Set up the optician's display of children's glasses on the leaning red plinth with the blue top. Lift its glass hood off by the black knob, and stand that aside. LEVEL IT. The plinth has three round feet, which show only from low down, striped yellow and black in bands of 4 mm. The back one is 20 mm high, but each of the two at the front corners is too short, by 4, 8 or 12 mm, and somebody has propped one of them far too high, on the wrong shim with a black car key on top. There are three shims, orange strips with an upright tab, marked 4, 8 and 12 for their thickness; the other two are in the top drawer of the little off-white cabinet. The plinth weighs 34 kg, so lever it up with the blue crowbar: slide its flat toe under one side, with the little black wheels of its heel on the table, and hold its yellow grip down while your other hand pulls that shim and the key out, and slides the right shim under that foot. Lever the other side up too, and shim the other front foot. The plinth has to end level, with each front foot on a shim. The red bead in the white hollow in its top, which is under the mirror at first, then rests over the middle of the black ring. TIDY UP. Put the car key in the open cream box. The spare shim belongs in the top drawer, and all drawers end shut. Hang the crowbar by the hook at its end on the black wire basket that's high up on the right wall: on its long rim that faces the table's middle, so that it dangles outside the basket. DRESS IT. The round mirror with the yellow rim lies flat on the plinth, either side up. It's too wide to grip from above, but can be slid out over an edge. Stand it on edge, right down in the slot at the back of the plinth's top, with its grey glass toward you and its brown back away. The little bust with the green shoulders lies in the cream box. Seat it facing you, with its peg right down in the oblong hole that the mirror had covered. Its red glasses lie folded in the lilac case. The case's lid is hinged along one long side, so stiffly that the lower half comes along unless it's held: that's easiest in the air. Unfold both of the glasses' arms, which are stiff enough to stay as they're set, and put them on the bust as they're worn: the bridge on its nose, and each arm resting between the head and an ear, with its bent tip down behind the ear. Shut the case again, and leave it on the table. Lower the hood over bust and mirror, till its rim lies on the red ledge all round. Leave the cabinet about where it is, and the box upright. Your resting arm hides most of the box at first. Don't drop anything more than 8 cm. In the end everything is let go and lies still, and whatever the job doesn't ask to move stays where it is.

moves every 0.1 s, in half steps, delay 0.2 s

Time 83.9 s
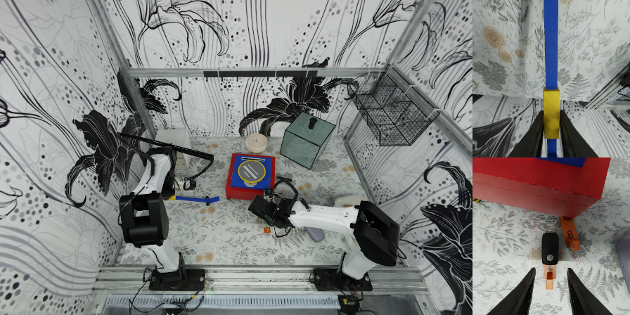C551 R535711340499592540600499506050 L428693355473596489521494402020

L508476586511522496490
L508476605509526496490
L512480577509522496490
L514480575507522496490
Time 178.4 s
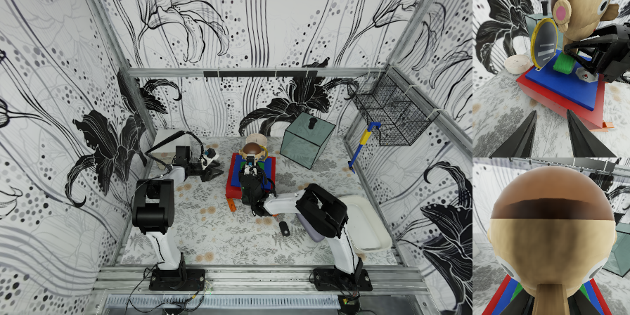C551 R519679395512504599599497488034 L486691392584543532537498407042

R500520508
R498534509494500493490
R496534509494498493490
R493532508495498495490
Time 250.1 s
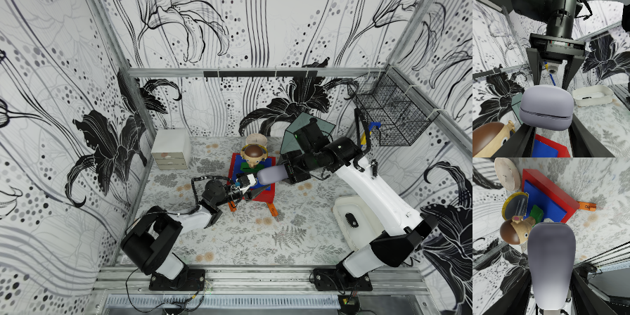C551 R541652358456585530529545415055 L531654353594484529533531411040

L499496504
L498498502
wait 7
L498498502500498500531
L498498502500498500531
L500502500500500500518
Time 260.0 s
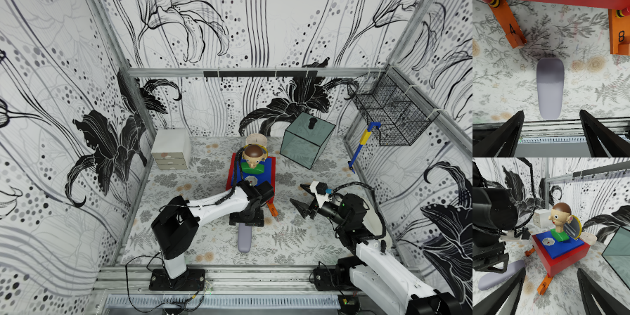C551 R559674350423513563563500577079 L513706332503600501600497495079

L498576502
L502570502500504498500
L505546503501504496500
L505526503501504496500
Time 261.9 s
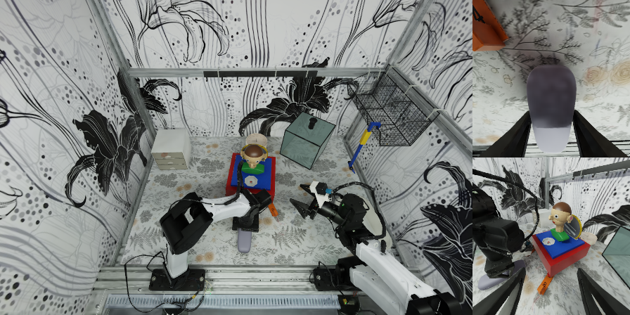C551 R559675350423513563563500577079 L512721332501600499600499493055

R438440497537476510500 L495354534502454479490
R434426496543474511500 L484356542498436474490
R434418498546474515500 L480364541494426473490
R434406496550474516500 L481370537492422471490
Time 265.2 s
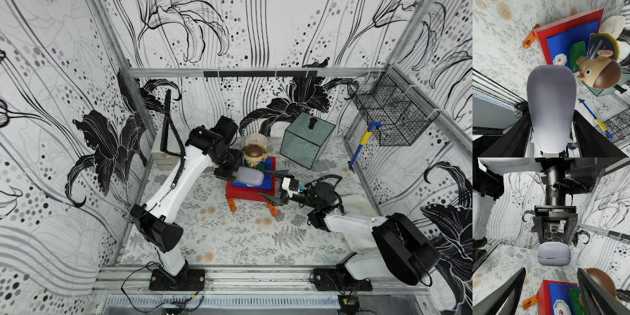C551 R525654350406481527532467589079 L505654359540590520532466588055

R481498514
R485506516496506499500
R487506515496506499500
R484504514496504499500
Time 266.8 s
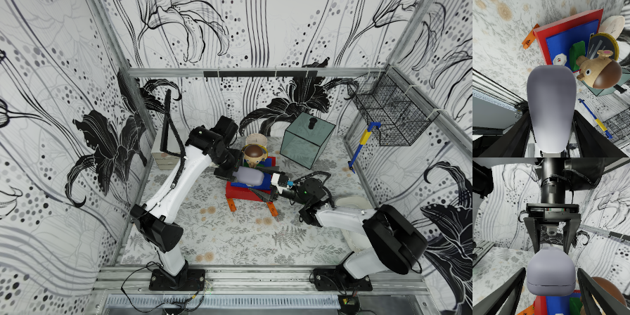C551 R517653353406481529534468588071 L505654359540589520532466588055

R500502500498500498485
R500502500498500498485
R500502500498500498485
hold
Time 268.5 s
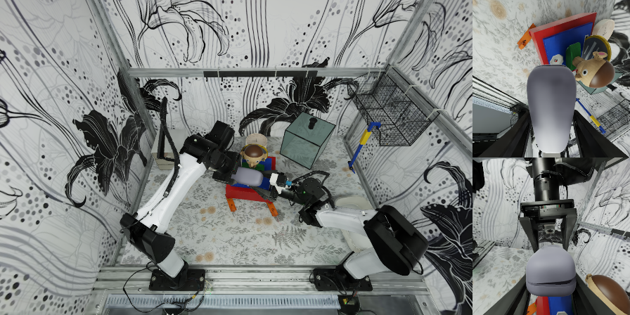C551 R516654353406482530534469589054 L504654359543586528528458586055

L501496504506498499490
L498496502
L498496502
L498496502
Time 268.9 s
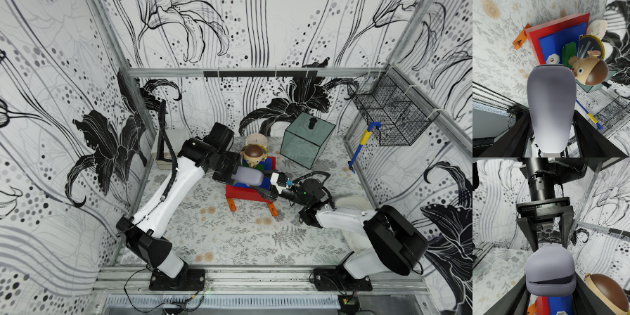C551 R517654353407481532536471589054 L504653359544584532527454585055

L498496500
hold
hold
hold
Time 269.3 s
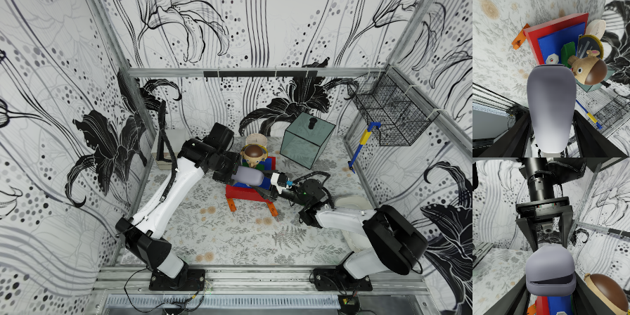C551 R517654354407481532536471588054 L504653359544583533527453584055

hold
hold
R500502498498498500490 L500500500503498497490
L500498498507496494490
R500502498496500501490 L498496498515494493490
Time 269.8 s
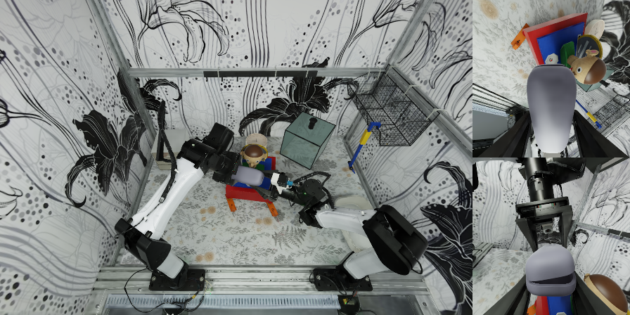C551 R517653353407480532536470588054 L504653359545583533527452584055

L498492500519494492490
R500500502495502503490 L497488503524492489490
R503500503493504504490 L497486503528490488490
R503500503493504504490 L497486503535490484490
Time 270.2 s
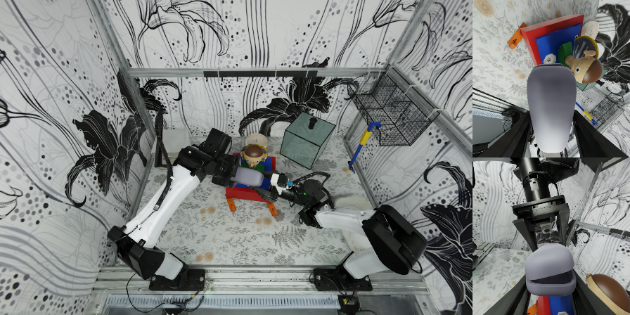C551 R516654353407481531535471589054 L504653358547579539522447582055

R503500505491506504490 L495482503541488483490
R503498505491506506490 L495480505547486480490
R506496507489506506490 L497476507552484477490
R506496509490508508490 L497476507556484476490
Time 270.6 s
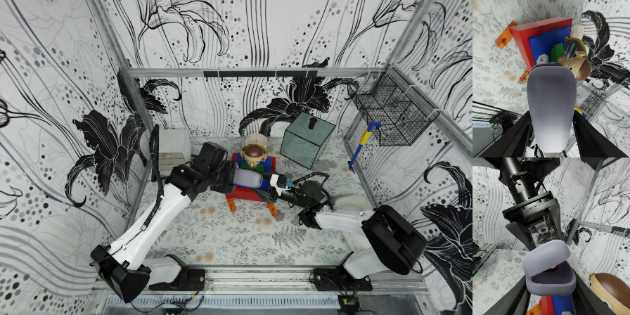C551 R516655352407481531535474590054 L502653356550568554511433573055

R506494509488508509490 L497472507560482475490
R506492509488508509490 L495470505562482474490
R508490510488508511490 L495470505564480474490
R508490510488508511490 L495470505564480474490
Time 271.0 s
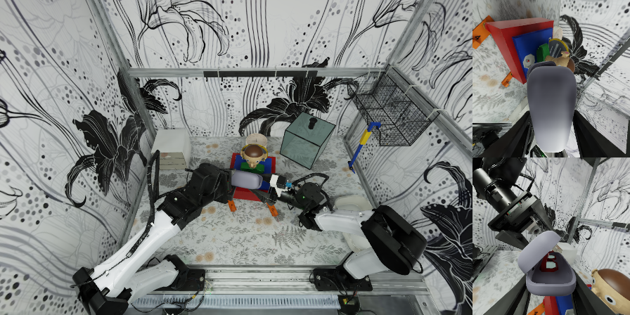C551 R516656351407482533536479591054 L501653354552545573496417555055

R508488509488508511490 L497468503562480474490
R506486509490508510490 L495468503559480477490
R506484507492508510490 L494466501557482480490
R506482507494508509490 L494464499554482482490
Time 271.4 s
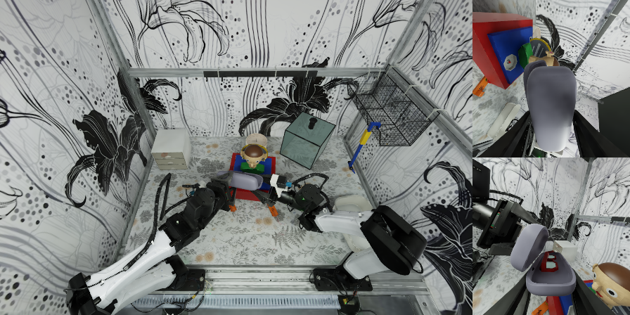C551 R516658352408482536538485591054 L500653353549517586479407530055

R505480505496506509490 L495464497548484484490
R505480505496506509490 L497464497542486487490
R505482503498506509490 L497466497539488490490
R502484502498504509490 L497470497535490491490
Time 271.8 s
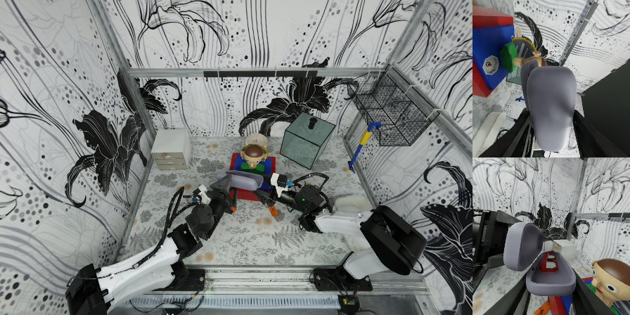C551 R517658353409482538541490591054 L499652352543494590468406509055

R502486500499504506490 L497472495531490491490
R502488500 L497474497523492493490
R502490500 L497476497516494497490
R502492500 L498478498512496499490
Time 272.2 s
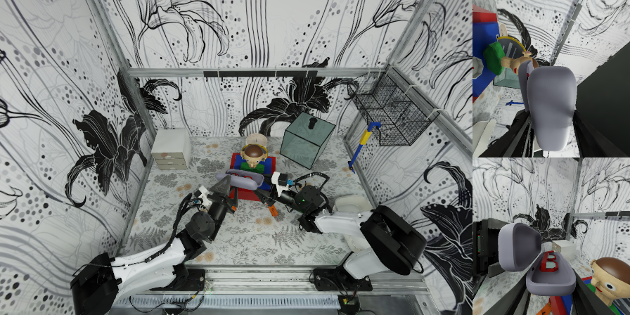C551 R517657353411480541543493590054 L499651351539480590464407495055

R500496500 L498484498508496498490
L498486500508498498490
L498488500506498499490
L496490501
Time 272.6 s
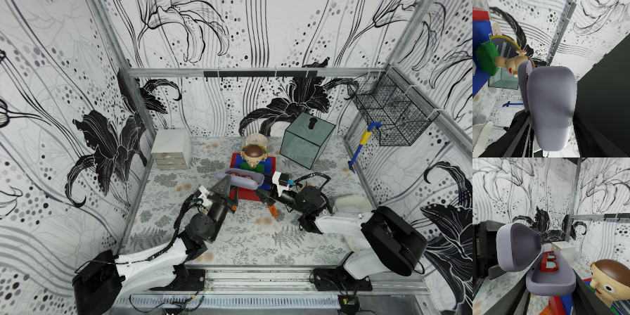C551 R517655353411479541543493590054 L499650351538477589464407491055

R498504500 L498492500
R498504500 L498494500
R498506500 L498494500
R498506500 L498496500
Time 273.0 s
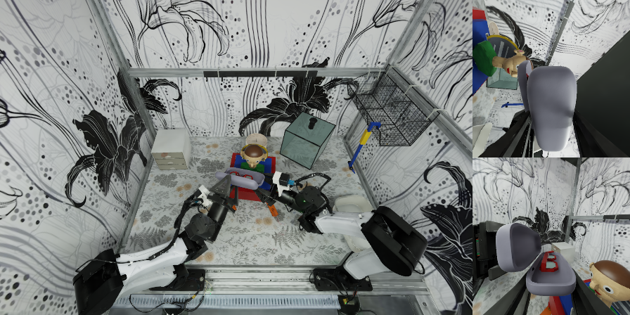C551 R517655353412478541543493590054 L499649351538475589464407490055

R498506500 L498496500
R498506502 L500496500
R498506502
R498506500
R498506500
R498506500
R498506500
R498506500
R498506500500498498527
R498506500500498498527
R498504498500498498521
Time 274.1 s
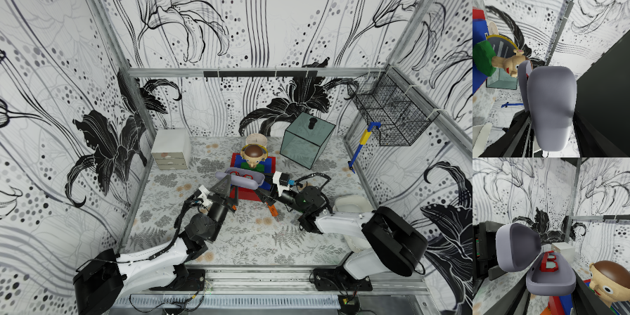C551 R517655353412478541544493590056 L499649351538475589464407489055

R499496496 L504508501
R499492496 L506512501495502505490
R499492496 L506512501495502505490
R500492498 L506512501495502505490
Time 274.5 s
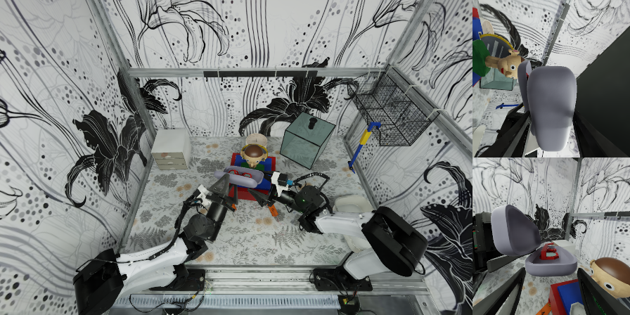C551 R517657353411481541543493590079 L498647351536472589461409487055

R514494491 L504508501
R530498485 L504504499
R560510473
R586516461 L504498499
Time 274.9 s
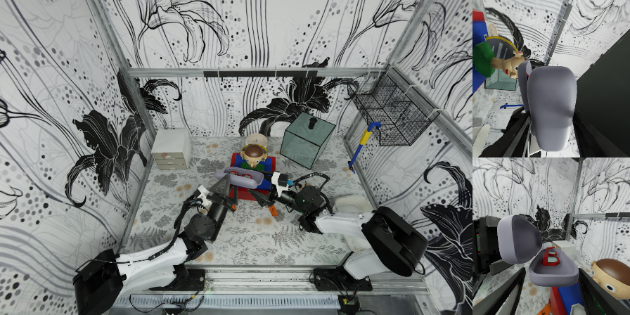C551 R517656352411480540542492590079 L499649351537475590463408489055

R574504462506494491460 L502496500
R549490469511486477460 L502496500
R518484480515480464460
R501500487512478452481
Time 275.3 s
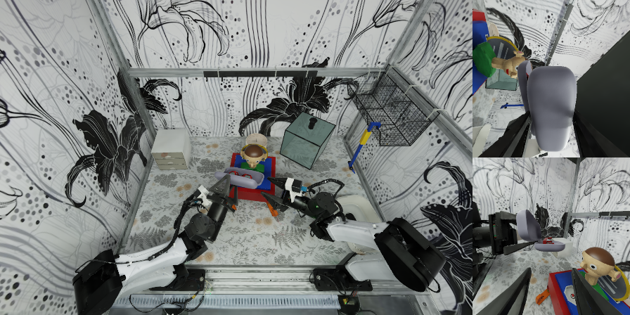C551 R529658349411481541543490590052 L499649351537475590463408490055

R492512493509476447490 L508508498503506505490
R494524493506476443500 L514516497506514509490
R498528492506478441500 L523528495510524516490
R499526488508478441500 L531544491513534524490
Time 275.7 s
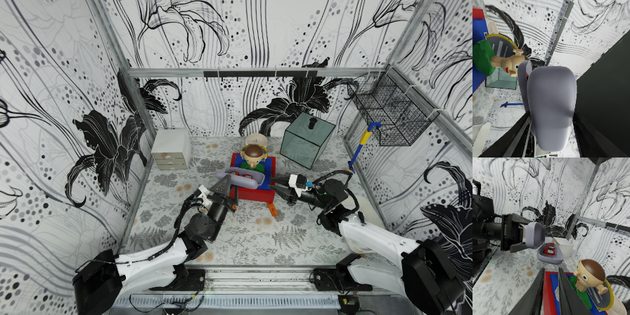C551 R530651348405492531532472590023 L499648351539475589463408490055

R503526485508478441500 L540556485515540530490
R507528484508478443500 L545556480517546531490
R509538486506478441500 L548548475519548531490
R511546485504478442500 L547542472520550528490
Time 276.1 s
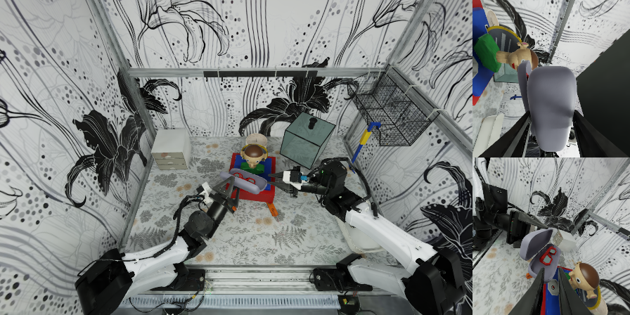C551 R530647349404514523515456588023 L503654352553477582471405492055

R513548483505478438500 L547542470522550528490
R515548483507478437500 L544542468522552528490
R519552482511476428500 L542544466522550528490
R520558477514472421500 L541538465524550526490
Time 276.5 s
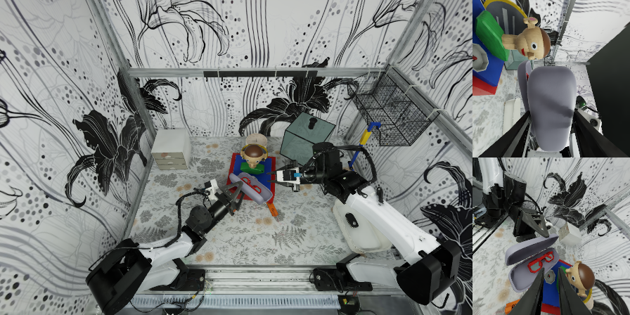C551 R529647350407533517497448585023 L509661351570481568481402492055

R523566475517470417500 L542534466526550525490
R529570475518470414500 L541528471527550523490
R534574476518472412500 L533518474528544518490
R537570480520472412500 L528516476526538515490
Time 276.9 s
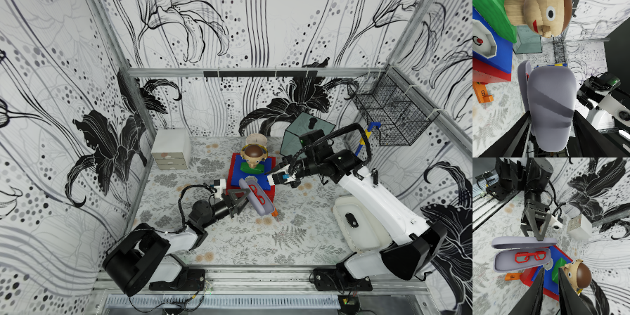C551 R529649351420559513470443577023 L516670348587491549494400492055

R537574484521474416500 L516510478521526510490
R538576488519476418500 L507504486516514507490
R529582494511484438500 L500500492513506503490
R518582500505490458500 L498502498509500502490
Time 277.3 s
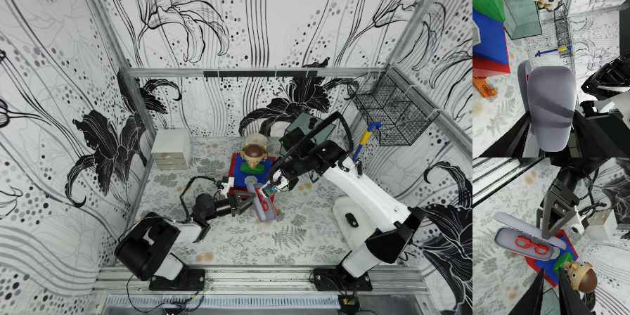C551 R529657350448585513436452560023 L521673345596495528500401485055

R513578501501496475500 L497502503506498501490
R502576502499498484500 L497502505506496501490
R498552500498498490500 L497502505506496501490
R498530498499498494500 L497502503
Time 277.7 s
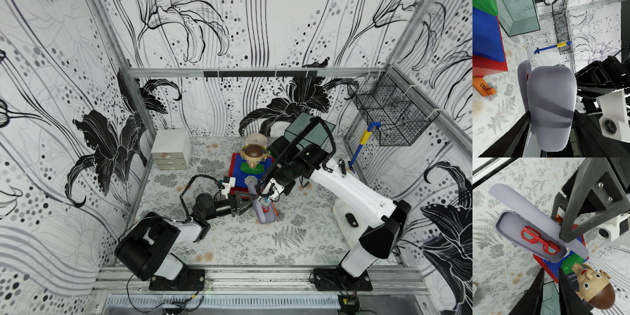C551 R530668350465592514425463555023 L521673344597495526500402482055

R501518496499500494500
R504518491496500493500 L498504502
R507520486494500491500 L498506500
R509520486492498491500 L498506500
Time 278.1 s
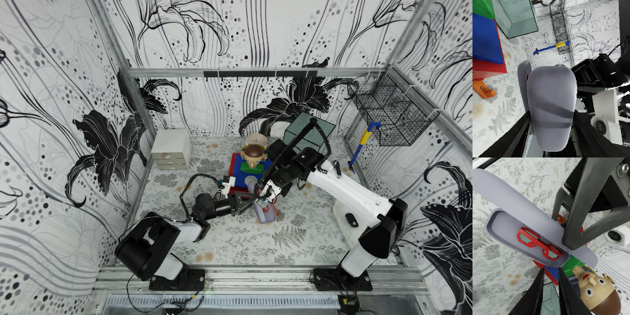C551 R529670352465592516425462554023 L521673344596495526500402479055

R510518488492500493500 L498506500
R508514490494500493500 L498504500
R507510492495500495500 L500504500
R503504495
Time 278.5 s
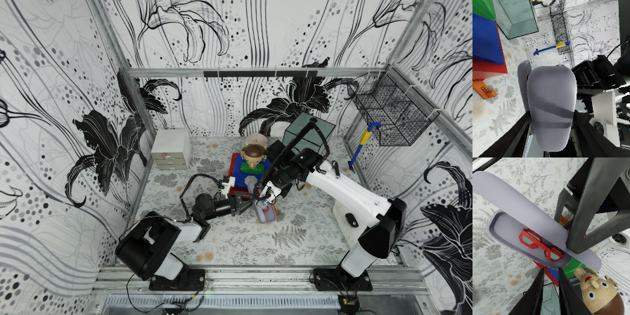C551 R529672351467593515424464554023 L521673344596495526500402479055

hold
hold
hold
R498496500
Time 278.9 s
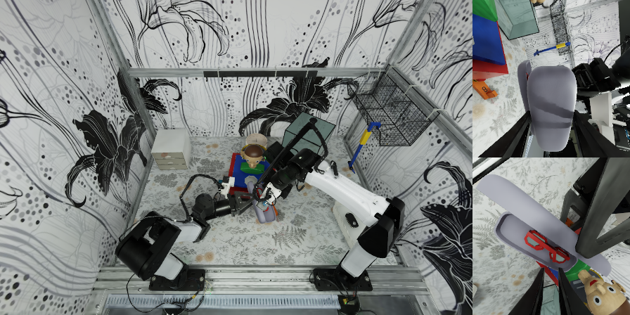C551 R530673350469594513423467554023 L521673344596495527500402479055

R498496500
R498496500
R498496500
R498496500
R498496500
R498496502
R493506504503500503500
R487514507
R485522507
R485526507503502503500
R487526507
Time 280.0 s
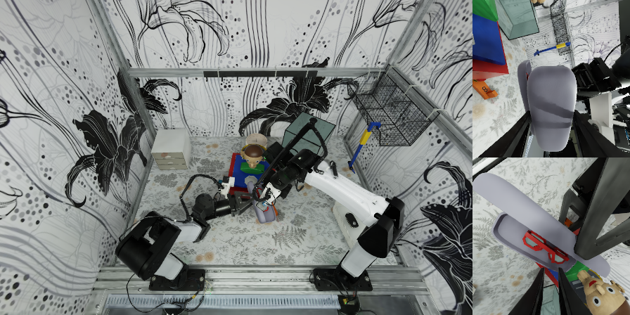C551 R529674350468594514423466554023 L521673344596495527500402479055

R489522506
R491518508
R491518508
R493524506
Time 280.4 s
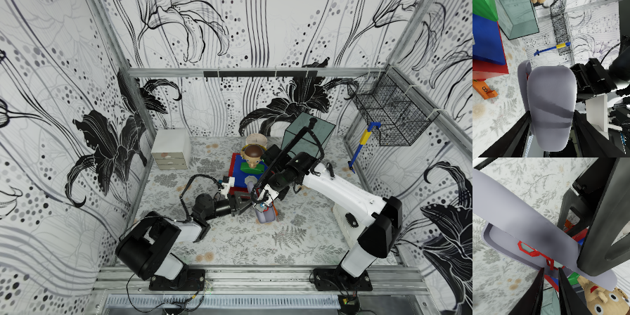C551 R528676351467593515424464554023 L521673344596495527500402479055

R493526506
R497524505
R499518504
R498514502
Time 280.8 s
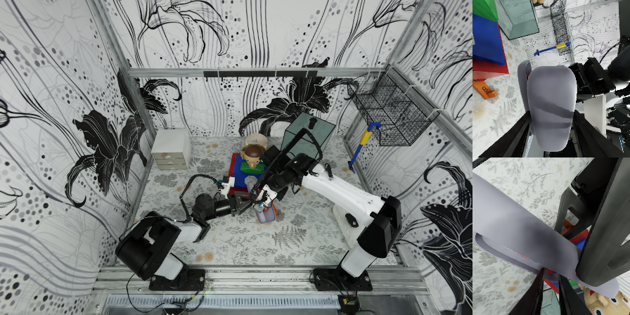C551 R527678351466593515424463553023 L521673344596495527500402479055

R500514502
R500514502
R500514502
R500512502500502500477
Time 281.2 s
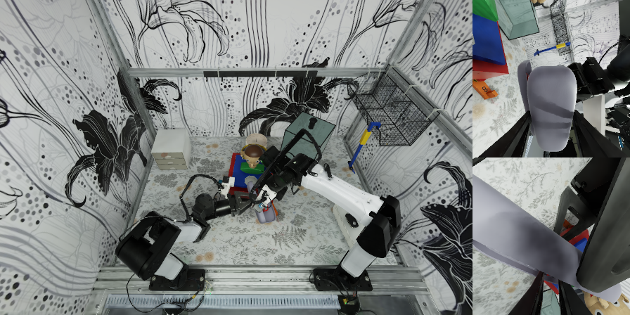C551 R527678351466593515424463554023 L521673344596495527500402479055

R500508502500500500477
R500504502500500500492
hold
hold
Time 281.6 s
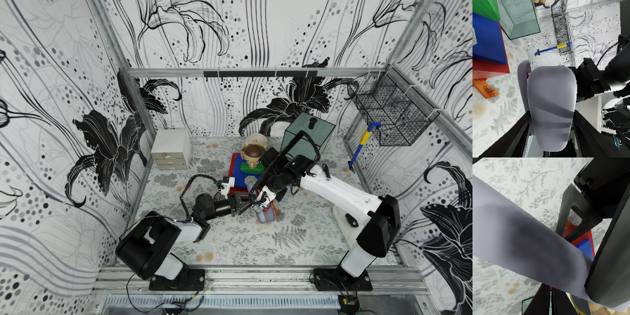C551 R527680351467593515424464554004 L521674345596495527501402480055

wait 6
R500482500
R500468500
R500454500
R503448497
R507464492
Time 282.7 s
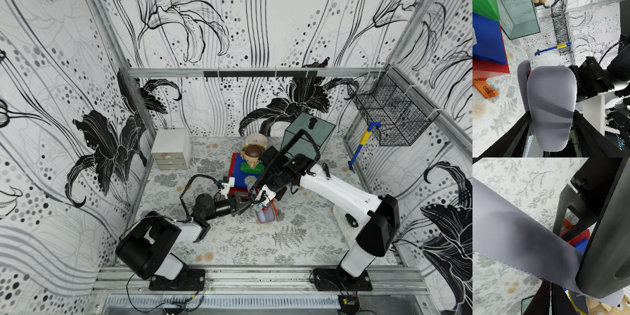C551 R526679352466593515424464554004 L521674345596495527501402480055

R508484490
R510498488495500495497
R509500492
R507496494
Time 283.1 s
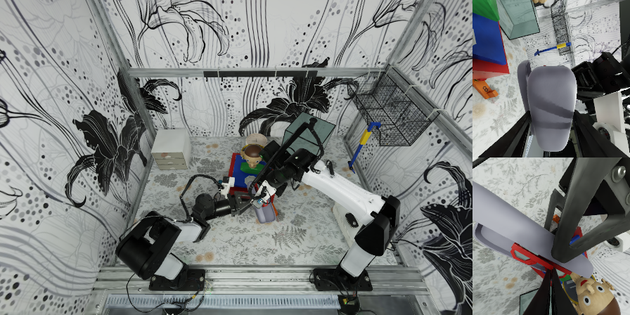C551 R526673352465592517425462554004 L521674345596495527501402480055

R505494495
R503494495
R502496498
R502496500
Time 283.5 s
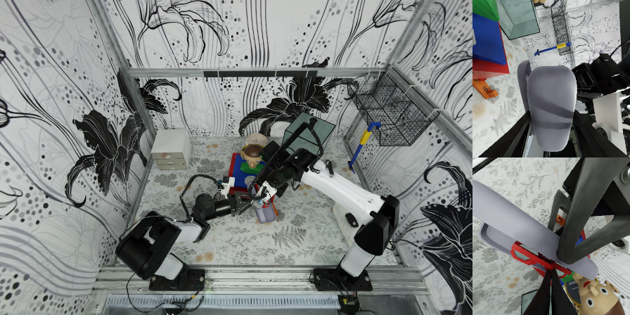C551 R526673352467593515424464554004 L521674345596495527501402480055

hold
hold
hold
hold
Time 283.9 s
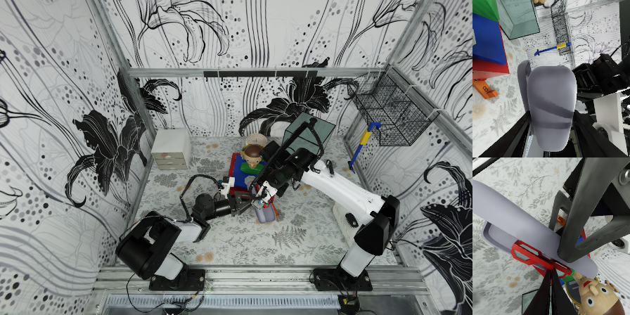C551 R527673351467593515424464554004 L521674345596495527501402480055

R505482497
R511466496
R517444492501500504497
R524432487499500506497
R522442487490498522497
R514454487484498540497
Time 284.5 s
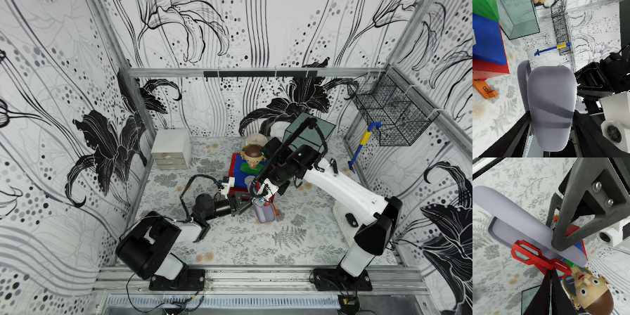C551 R527667351466592516425463554004 L521673345596495527501402480055

R503464487479496554497 L490500500497500503490
R491468486478494562497 L482500502495498505490
R477464487480492568497 L456502503489496515490
R471462490483492571497 L434512506481492525490
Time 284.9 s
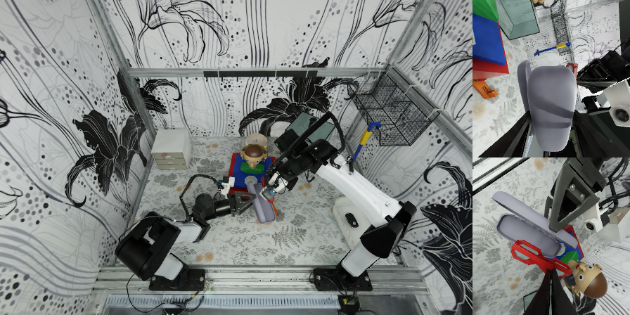C551 R531661352452587511433455559004 L520673344596495527500402480055

R470456492483492575497 L411524505473492534490
R472450494483494575497 L402538502464492542490
R472446494484494577497 L400558501457494548490
R474442495484494577497 L399570495451496549490
